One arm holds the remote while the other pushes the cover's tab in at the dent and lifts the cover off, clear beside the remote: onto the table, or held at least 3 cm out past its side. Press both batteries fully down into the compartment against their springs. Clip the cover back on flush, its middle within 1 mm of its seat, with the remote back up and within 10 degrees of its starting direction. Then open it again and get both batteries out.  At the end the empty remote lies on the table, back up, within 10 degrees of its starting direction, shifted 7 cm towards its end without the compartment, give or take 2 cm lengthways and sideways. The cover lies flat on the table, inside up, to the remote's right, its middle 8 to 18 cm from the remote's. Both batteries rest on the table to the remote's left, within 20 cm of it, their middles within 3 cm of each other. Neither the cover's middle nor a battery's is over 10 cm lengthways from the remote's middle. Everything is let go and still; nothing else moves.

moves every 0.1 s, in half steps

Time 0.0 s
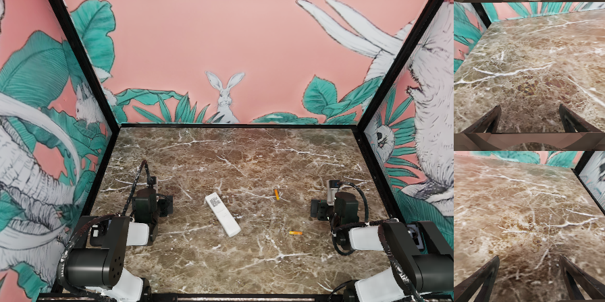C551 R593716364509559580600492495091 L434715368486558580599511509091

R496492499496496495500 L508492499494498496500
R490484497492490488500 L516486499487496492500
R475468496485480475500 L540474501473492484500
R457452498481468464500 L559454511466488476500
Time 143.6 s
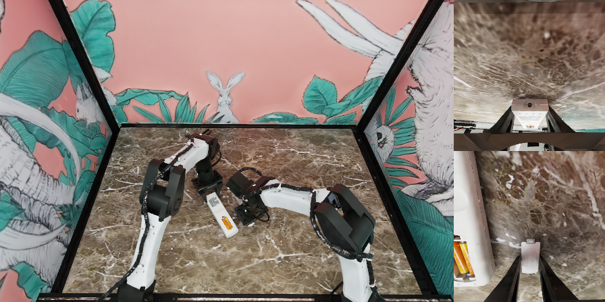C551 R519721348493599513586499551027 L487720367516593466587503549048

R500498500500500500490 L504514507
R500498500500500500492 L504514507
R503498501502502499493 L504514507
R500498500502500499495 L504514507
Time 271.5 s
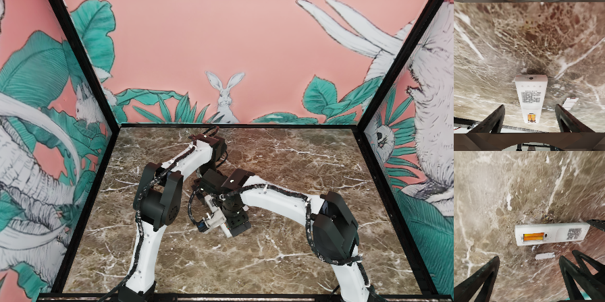C551 R502704338495600508451491587090 L489713363509597478587503549079

R503502497 L494478508508502499500
R501502497 L496484508
L498492505
L497498503
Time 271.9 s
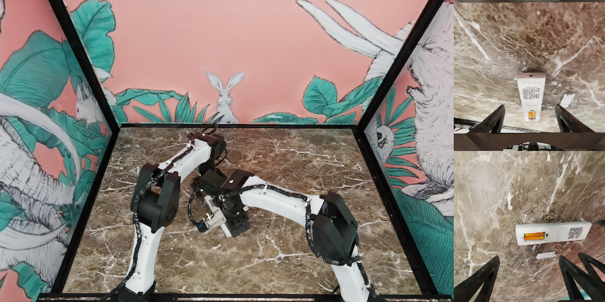C551 R502704338496600508452491587090 L488710364509598480588502548079

hold
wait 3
L500504506495498498500
L499510511489498493500
L498528518479498488500
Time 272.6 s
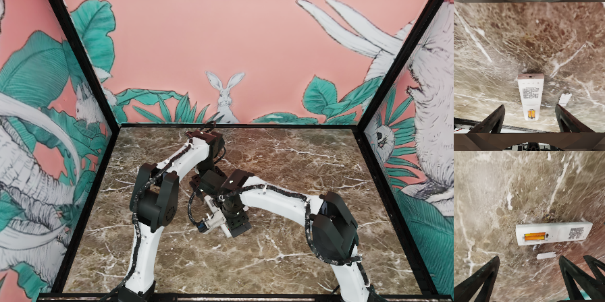C551 R502704338497600508452491587090 L487708366511598481587499549079

L497552516469500485500
L499574503466500488495
L502576489467502490495
L509554482477502493492
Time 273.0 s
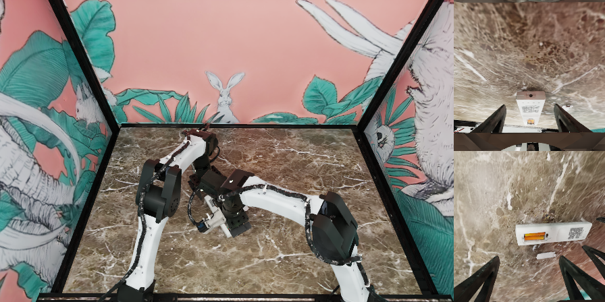C551 R502704338496600508452491587090 L485716369515595471587501549074

L513536487485502493492
L511526488488502496493
L509524489490500497500
L509524489489500498500
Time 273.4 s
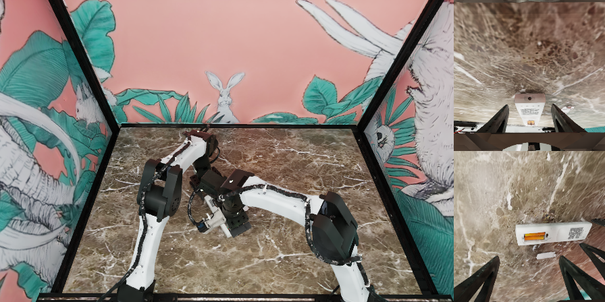C551 R502704338496600508452491587090 L486717369516594470587500548067

L507524489489500498500
L507524491489500498500
L507524489489498498500
L505522490491498499500
L503514490494500500500
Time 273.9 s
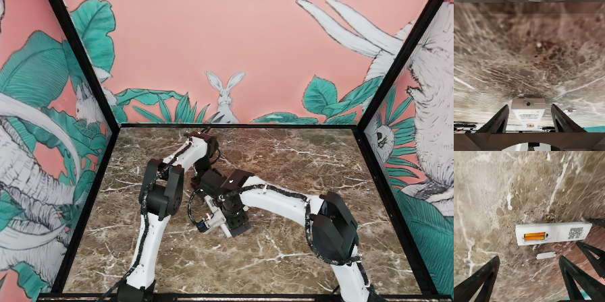C551 R502704338496600508452491587090 L487719369517593468587501549067

L502506493
L500504494
L500504494
L501504496
L501504496
L499502496
L499502496
L499502496
L499502496
hold
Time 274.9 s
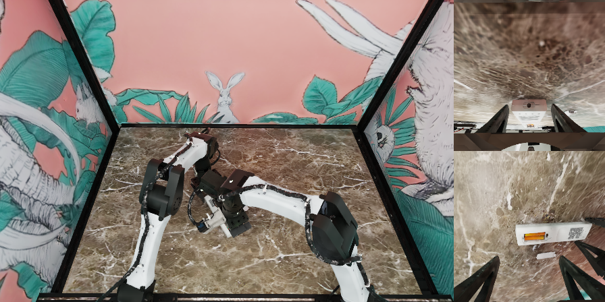C551 R502704338496600508452491587090 L487720368517593467587501549067

hold
hold
hold
R501500502505500502500 L500500500500500500464
R501502504509500507500 L500500500500500500464
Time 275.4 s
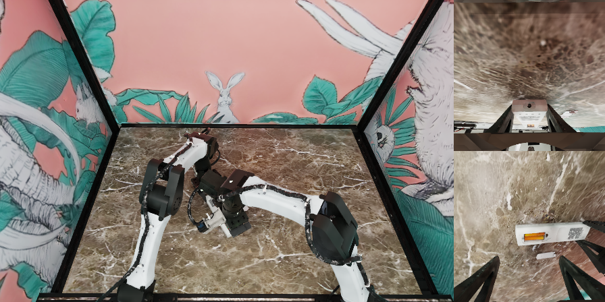C551 R502705338496600508452491587090 L487720368517593466587501549049

R506506511522498514496 L500500500500500500480
R512504515534498520500 L500500500500500500484
R504490524543496527494 L500500500500500500483
R488478534550496536500 L500500500500500500483
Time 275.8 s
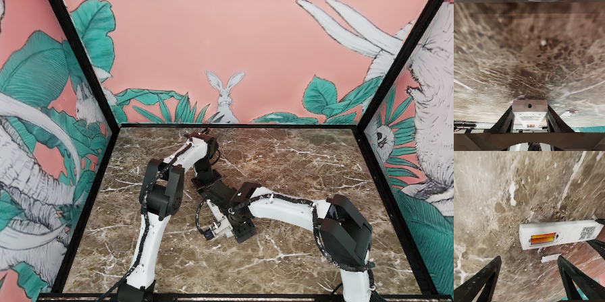C551 R506710336494599515451484585086 L487720368517593466587501549048

R476478534545496533500 L496510506503500501490
R474482530537498527500 L493520511504500505490
R472482524528500520500 L493518511504500505490
R479480518520500516500 L495518510504502505490
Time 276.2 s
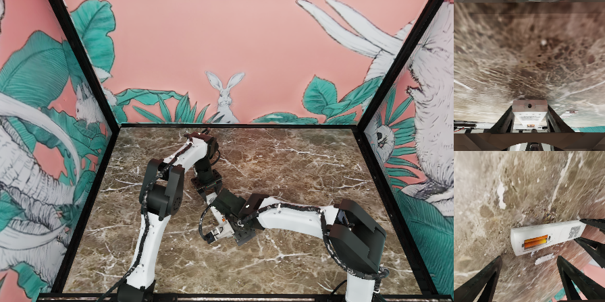C551 R504712338483594530451466580084 L487720368517592466587501549048

R486476513515502512500 L495518510504502505490
R491476511510502511500 L495518510504502505490
R495476510510502509500 L493518511504500505490
R499478509509502507500 L493518511504500505490
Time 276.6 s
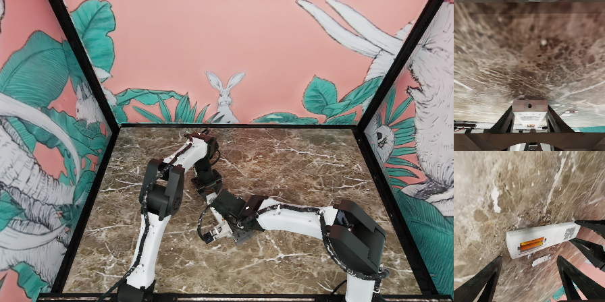C551 R503711339481593532452463579084 L487720368517592466587501549048

R499478509509502507500 L495518510
R501478508506502506500 L497516510
R500480506506502506500 L497516510
R498486505504502505500 L495516510
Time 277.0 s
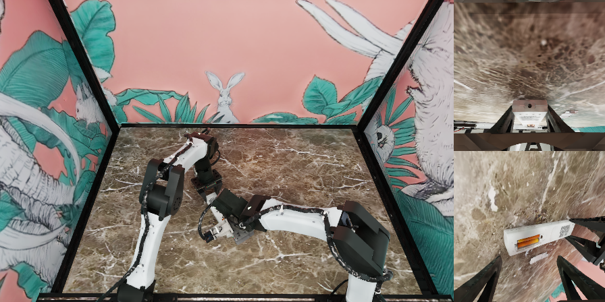C551 R502709339479591535453460578084 L487720368517592466587501549048

R499494504 L495516510
L495516510
L497516510
L497516510
L497516510
L495516510
L495516510
L495516510
L497516510
L497516510
L497516510
L499498504503500501490
L502478499499500498490
L502466499
L502452499
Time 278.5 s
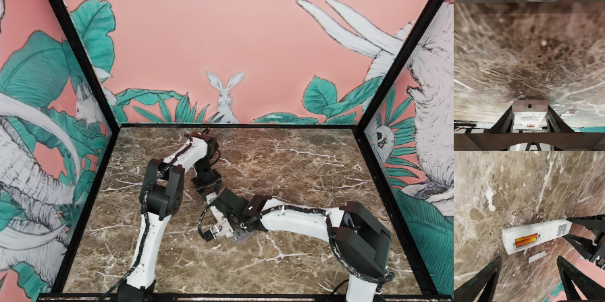C551 R502708340479591535454459578084 L486720368517593466587502549048

L502444499
L504436499
L504444494
L504452492
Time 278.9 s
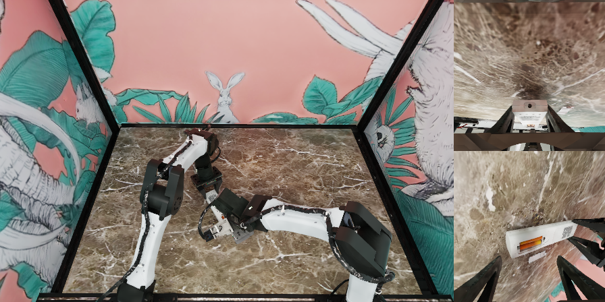C551 R502708340479591535454459578084 L486717369516593466588503548048

L503460490
L504460494
L507462496
L507462496
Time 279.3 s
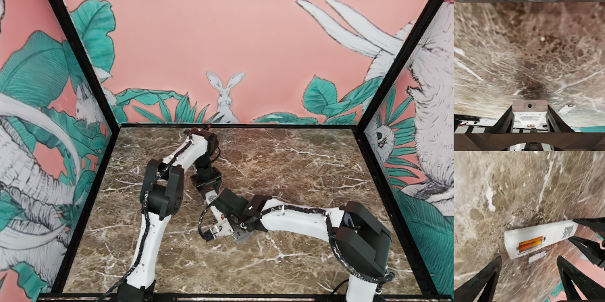C551 R502708340479591535454459578084 L486716368515593465588504548048

L508464497
L506470498
L506474500502498495490
L506478500502498495490
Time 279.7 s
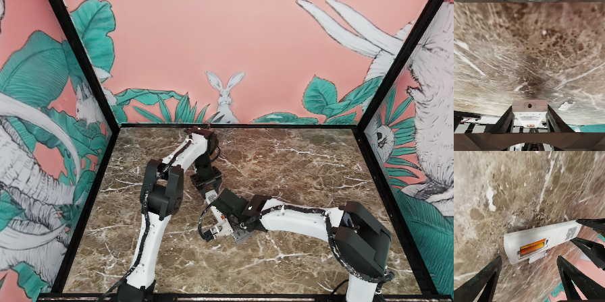C551 R502709340479591535453459578084 L486715368515592464587504548048

L507480502505498496490
L506482504505500496490
L503490503
hold
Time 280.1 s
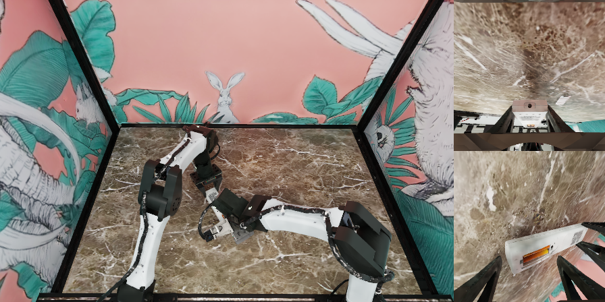C551 R502709340479591535453459578084 L487711368517592466587501549048

L500506500
L498506501
L500506500
L500506500
L500506500
L498506501
L498506501
L500506500
L500506500
R499504496500502500489 L500506500
R498510494499504498489 L498506501
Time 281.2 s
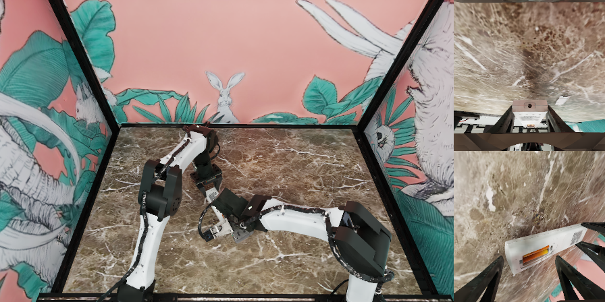C551 R502709340479591535454459579076 L487711368518593467587501549048

R498514494499504498494 L499504498
R498514494 L499504498
R499510496 L499504498
R497506497 L497504499
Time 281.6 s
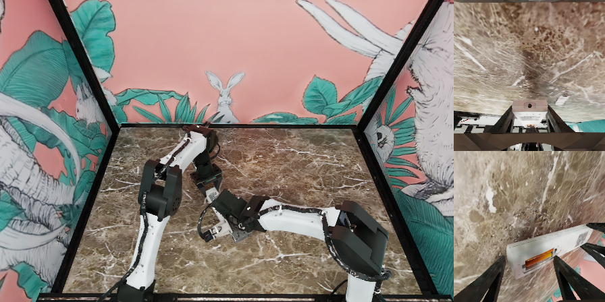C551 R502711339480592534455460580074 L487711368518593467587501549048

R497506497 L497504499
R497506497 L499504498
R497504497 L499504498
R497504497 L499504498
R497504497 L499504498
R499504496 L499504498
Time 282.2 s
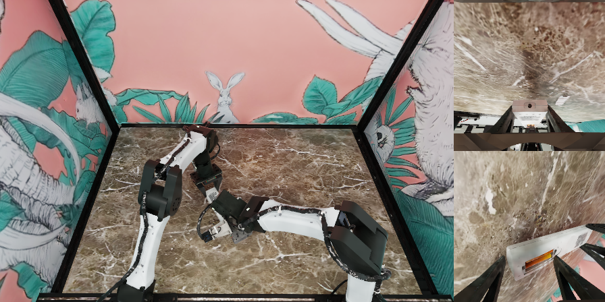C551 R502711339480591535455460580074 L487711368518593467587501549048

R501504497 L499504498
R504506499
R506506498
R506506498
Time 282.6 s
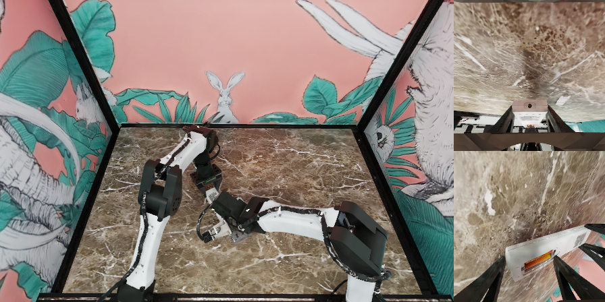C551 R502711339480591536455459579074 L487712368518593466587501549048

R504504499
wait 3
R500502500
hold
R500506500
R502508499
R502512499
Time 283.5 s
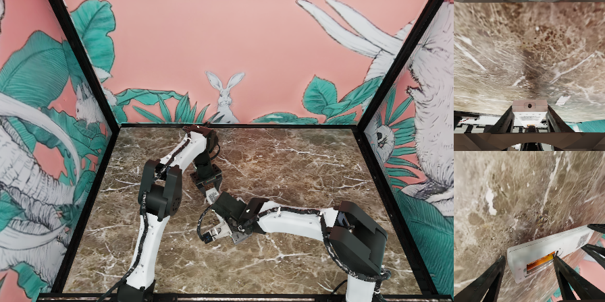C551 R502712339480591536455459579074 L487712368518593466587501549048

R501514497
R500510500
R499510498
R501508497
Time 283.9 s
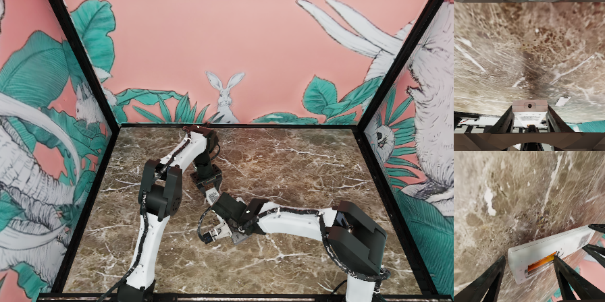C551 R502713339480591536455459579074 L487712368517593467587501549048

R501506497
R501506497
R501506497
R501506497
R501506497
R501504497
R501504497
R503504497
R501504497
R503502497
R503502497
R503502497
R504502499
R504502499
R503502497
R502502499
R501502502
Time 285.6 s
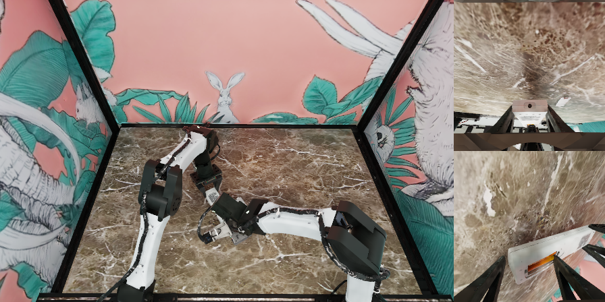C551 R502713339480591536455459579074 L486712369517593467587501549048

R501502502499500498487
R501500502499500498487
R502502499499500496493
R504504499
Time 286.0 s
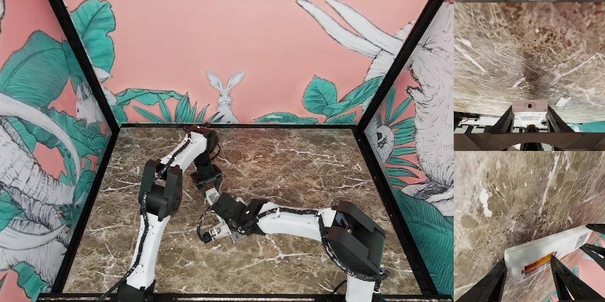C551 R501713340480590538455457579064 L486712368517593467587502548048

R504504499
R504504499
R504504499
R504504499
R504504499
R505504496
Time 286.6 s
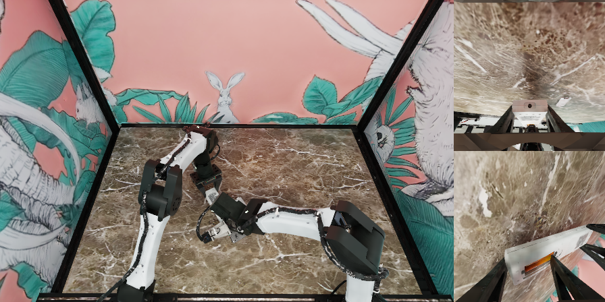C551 R501713340480591537455458579064 L486712368517593467587501549048

R505502496
R505502496
R503502497
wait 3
R501500497503500503500
R502498499508500504500
R502496499513500508500
R503494497518500509500
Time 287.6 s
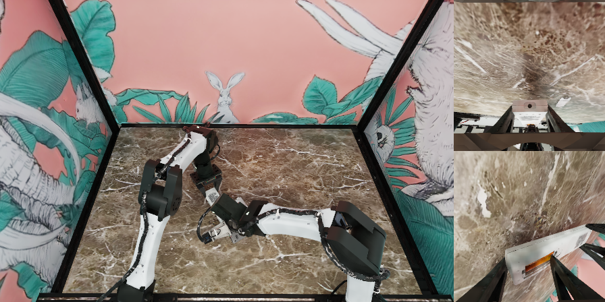C551 R501713340479589540456455578063 L486712369517593467587501549048

R503490497521500512500
R502486499523500511500
R500484500520500510500
R498482501518500509500
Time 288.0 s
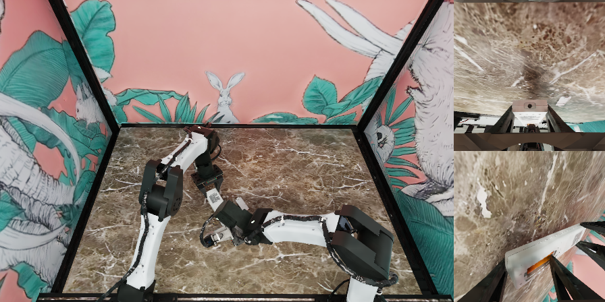C551 R502713339475585546458448574062 L487712368517593466588501548048

R500484500513500506500 L496498501
R501484502510500505500 L497498503
R501484502508500504500 L497498503
R500484500508500504500 L497498503
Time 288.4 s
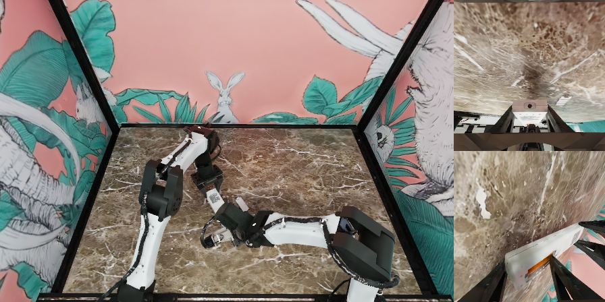C551 R502713339474584548458445573062 L487712368517592466588502548048

R500484500508500504500 L497500503
R499488503505500502500 L496500506
R498490505 L496500508
R496492506 L495502510
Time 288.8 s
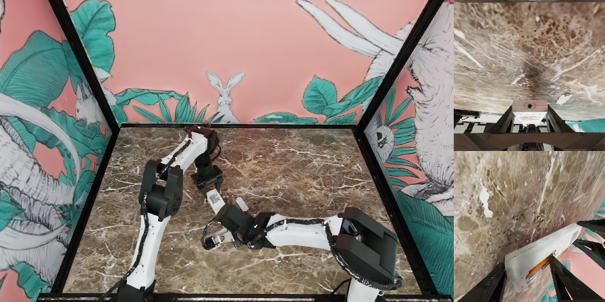C551 R502712339474583549458444572062 L487712367518592464587502549048

R496492506 L495502510
R498492505 L495502510
R498492505 L497502510
R497492503 L496502508
R497492503 L496502508
R497492503 L496502508
R497494503 L498502507
R497494503 L498502507
R497494503 L498502507
R497494503 L498502507
R495492504 L500502506
R495492504 L500500506
R495492504 L501500504
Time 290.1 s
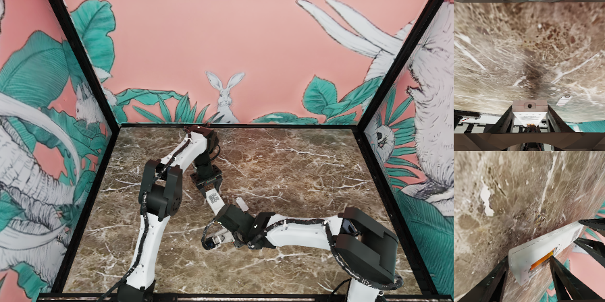C551 R503713339474583549458445572062 L487712368517592465587502549048

R493492504
R493492504
R493492504
R493492504
R493492504
R493492504
R493492504
R493492504
R493494504
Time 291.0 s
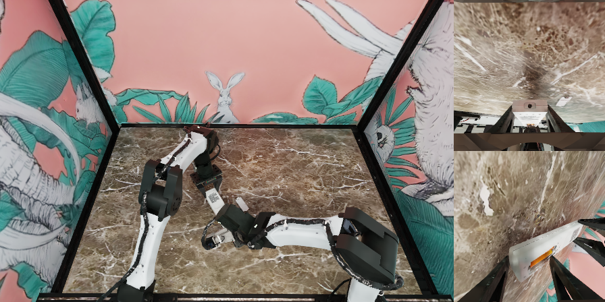C551 R503712339474583549458444572062 L487712368517593466587502549048

R493494504
R496498501
hold
hold
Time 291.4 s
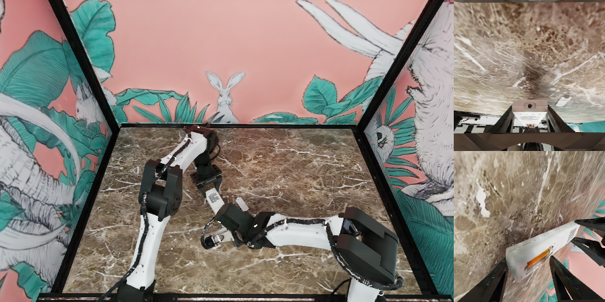C551 R502712339473582550459443571062 L487712368517593466587502549048

hold
R500500500500500500512
R500502500500500500512
R500502500500500500507
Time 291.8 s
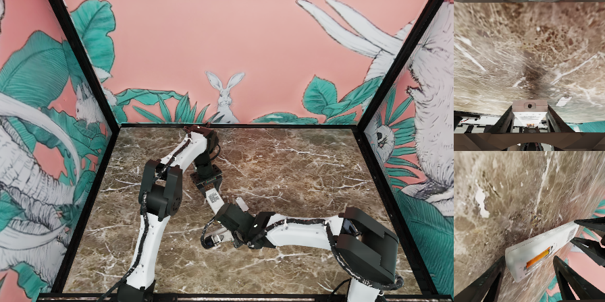C551 R502711339473582550459443571073 L487712368517593466587502548048

hold
hold
hold
R501500497492500496500
R499500498483500493500
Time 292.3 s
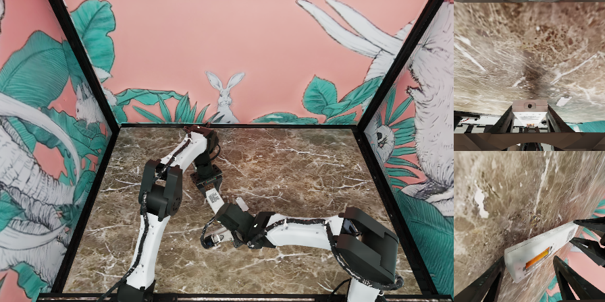C551 R501711339473582550459443572073 L487712368517592466587502548048

R499498496475500488500
R499508492469498483500
R498514494476498487500 L499502503
R498516494485498493500 L497504503
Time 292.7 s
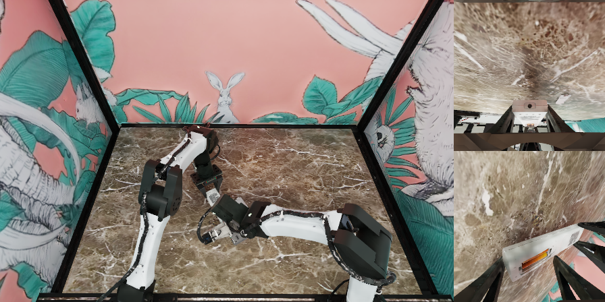C551 R501710339478589541456454577073 L487712367519592465587501549048

R498516494490500497500 L497504503
R496518495493500498500 L497504503
R498518494493498498500 L496502501
R498520494493498498500
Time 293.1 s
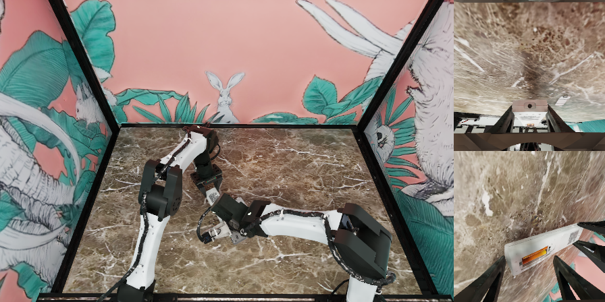C551 R501709339478589540457454578073 L487712368518593467588501548048

R498520494494498496500
R500520494494498496500 L499500496
R501520496494498496500
R502518495494498496500 L501500496
